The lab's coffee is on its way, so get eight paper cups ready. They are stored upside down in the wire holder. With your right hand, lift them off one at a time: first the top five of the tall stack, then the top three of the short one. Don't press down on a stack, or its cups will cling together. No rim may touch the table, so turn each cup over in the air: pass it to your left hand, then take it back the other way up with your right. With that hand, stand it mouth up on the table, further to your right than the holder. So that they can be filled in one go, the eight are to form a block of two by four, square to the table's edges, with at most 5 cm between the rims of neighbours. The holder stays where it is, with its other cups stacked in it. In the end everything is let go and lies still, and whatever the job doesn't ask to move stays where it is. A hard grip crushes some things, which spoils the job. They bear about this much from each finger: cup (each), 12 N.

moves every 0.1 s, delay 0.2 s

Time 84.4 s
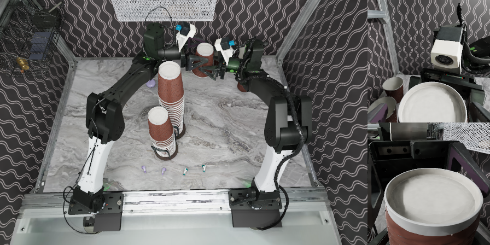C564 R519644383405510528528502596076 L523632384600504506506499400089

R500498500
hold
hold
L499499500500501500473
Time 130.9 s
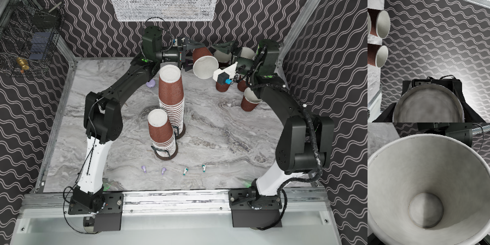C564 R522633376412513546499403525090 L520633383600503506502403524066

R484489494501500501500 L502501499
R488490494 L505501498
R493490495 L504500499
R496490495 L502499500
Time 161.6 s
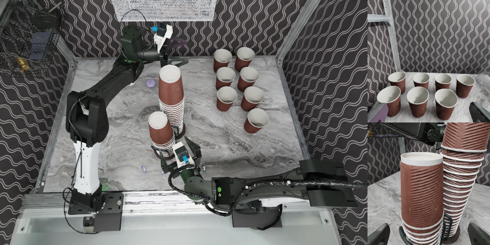C564 R491652301454511588588498547090 L505631382600501506506499400089

R493491498
R493491498
R493492498
R494493498
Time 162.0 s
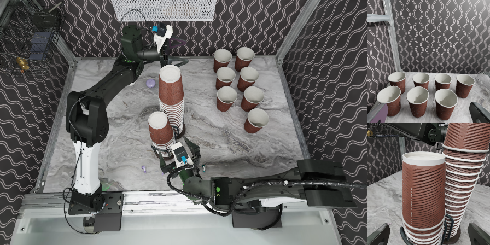C564 R490652301454511588588498547090 L505631382600501506506499400089

R496497498
R498499498
hold
hold
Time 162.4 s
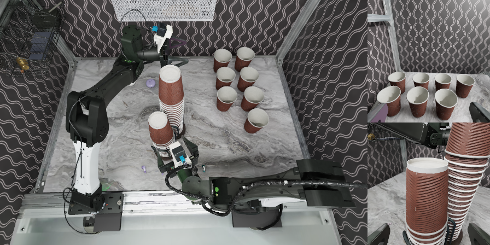C564 R489650301453510588588498547090 L505631382600501506506499400089

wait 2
R493498503500498501500
R485495506500495503500
R478496519500495503500
R475498531500496502500
R479500536
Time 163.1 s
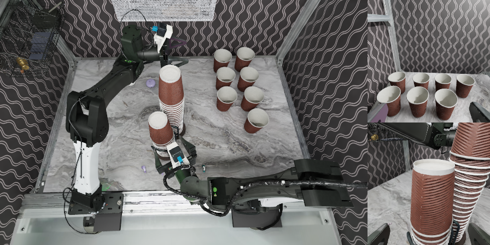C564 R485650301451509586587499550090 L505631382600501506506499400089

R483502532500498501500
R490502524500500500500
R495503519500502500500
R498501512
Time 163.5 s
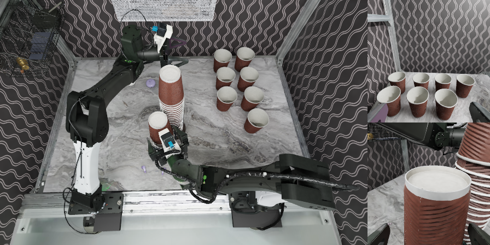C564 R480651313452510587588498548090 L505631382600501506506499400089

R500500507
R501499504
R501498504
R501498504
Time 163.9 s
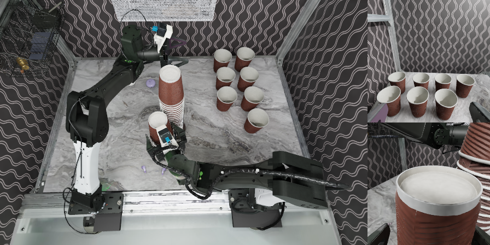C564 R479652315453510588588498547090 L505631382600501506506499400089

R501499504
R501499503
R500499502
hold
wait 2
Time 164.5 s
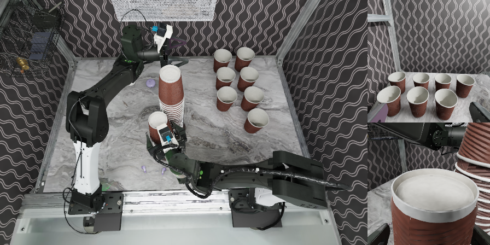C564 R480651315453510588588499547090 L505631382600501506506499400089

R500500500500500499484
R501501500500500499484
R501501500500500499491
hold
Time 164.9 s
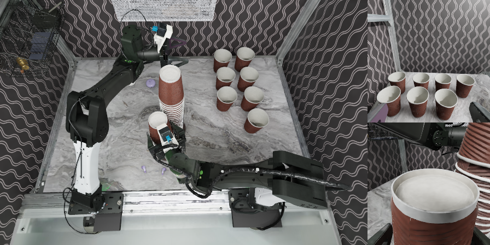C564 R480651316453510588588498547076 L505631382600501506506499400089

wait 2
R501502500499500496500
R502503499498500493500
R503492499498500491500
R504481499498500491500
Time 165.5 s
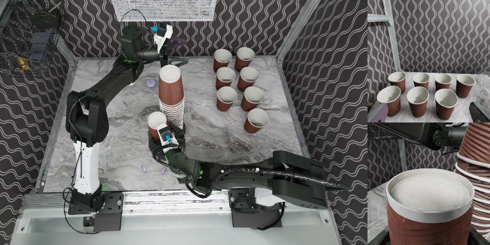C564 R479652316453511588588497547076 L505631382600501506506499400089

R505459499498500493500
R505441499499500496500
R507438499499501497500
R509445499499502497500
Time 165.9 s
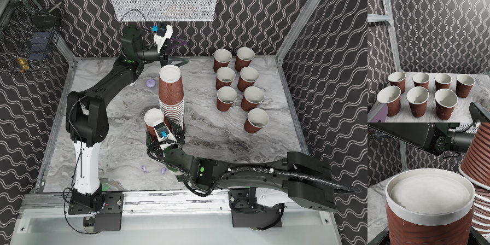C564 R479640316453513587588494548076 L505631382600501506506499400089

R519462492498501494500
R528472485498499493500
R546477482498495494500
R556475480499491497500
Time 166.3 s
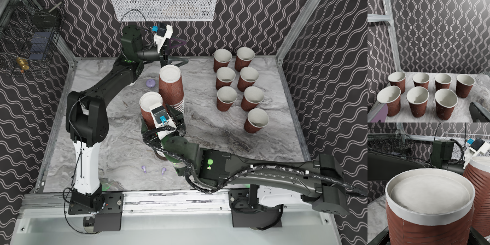C564 R482622315453513587588495548076 L505631382600501506506499400089

R559482493500487500500
R555497507500484500500
R540513522501484498500
R521518522502480498500
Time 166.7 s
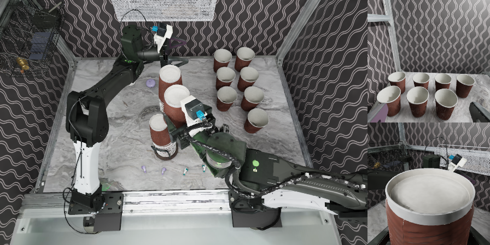C564 R504608315447507585585500553076 L505631382600501506506499400089

R506519521502475498500
R501515520504473499500
R499510521506471501500
R497509523508469501500
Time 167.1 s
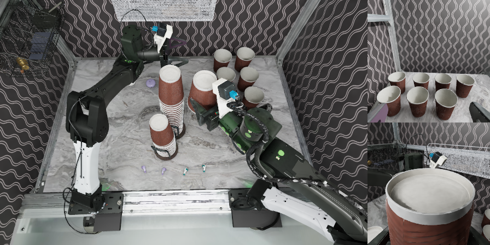C564 R516614328441509580580498559076 L505631382600501506506499400089

R497517532508466499500
R498522537508463499500
R497530546505461499500
R496528551505460500500
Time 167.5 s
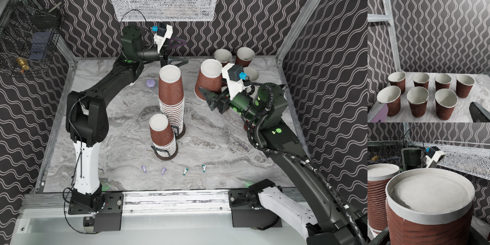C564 R521623345426510566567498575076 L505631382600501506506499400089

R493522555505463502500
R493523555504468502500
R491522547503476502500
R490520540502482501500
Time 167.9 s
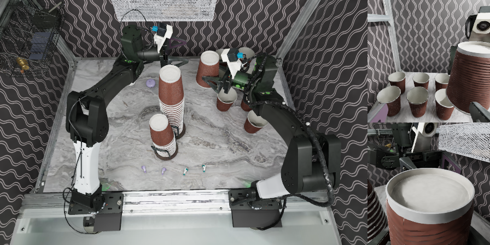C564 R522637369409511540541502591076 L505631382600501506506499400089

R490514526501489501500 L507503503498499501500
R491510518500494500500 L513506506497497503500
R493508505498496500500 L528506507497497503500
R495506500497497500500 L542504505499498504500
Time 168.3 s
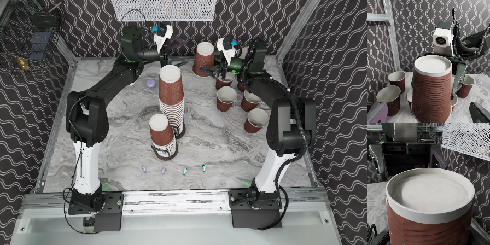C564 R520642383405509530530499595076 L505632383600502507507496400089

R496507497496498500500 L546500500501500502500
R496507497496498500500 L545498495
R496507497495498500500 L532496495503502500500
R497507497495498500500 L522493496504502499500
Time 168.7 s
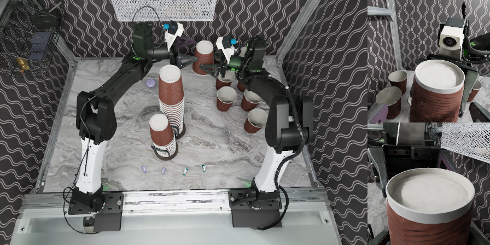C564 R520642384405509530530497595076 L517633384600504507507495400089

R497506498496498500500 L512493498504501499500
R497505498497499500500 L507494498504500499500
R498503499 L506495497503501499500
R498501499 L506495497503501499500
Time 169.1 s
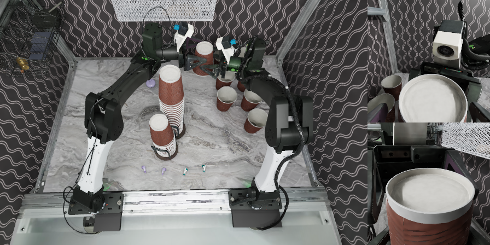C564 R519643383405510529529500596076 L521632384600504506506496400089

R498501499 L506495497503501499500
R498501499 L506494497504501499500
L504494497503500499500
L502496498
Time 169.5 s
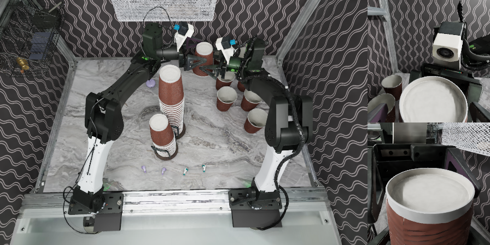C564 R519643383405510528529501596076 L521632384600504506506496400089

L502498498
L502498498
L501498498
L500498499
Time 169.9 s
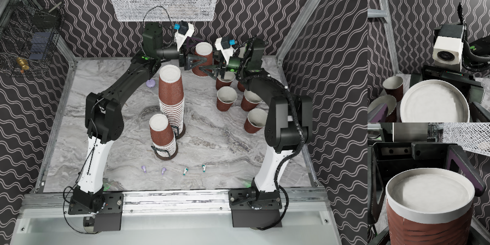C564 R519643383405510528528501596076 L522632384600504506506497400089

hold
hold
hold
hold
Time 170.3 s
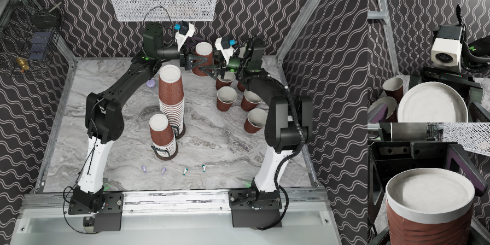C564 R519643383405510528528501596076 L522631384600503506506499400089

L499500499500500500474
L499500499500500500474
L499499499500500500486
L499498501
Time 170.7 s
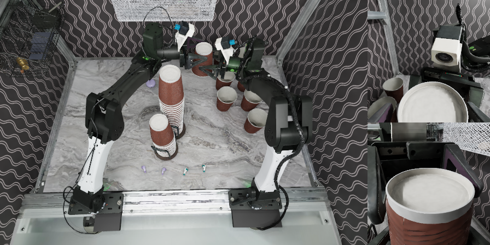C564 R519644383405510529529501596076 L522632383600503505505498400067

L499498501
L499498501
R500500497500498500514 L500498500
R500500495500497500514 L500498500
R507502491500496500509 L500498500
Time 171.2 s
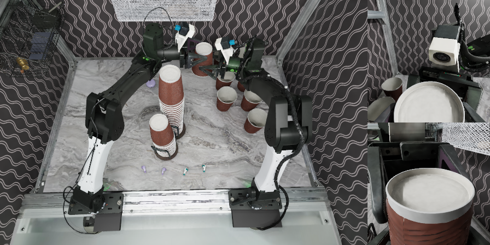C564 R519644383405510528529501596081 L522632384600503506506498400066

R515503488499497500500 L499497499
R530502486505499497500 L491495496498502499500
R542499483509499495500 L483493495495502499500
R543488488527503487500 L483492496477501498500
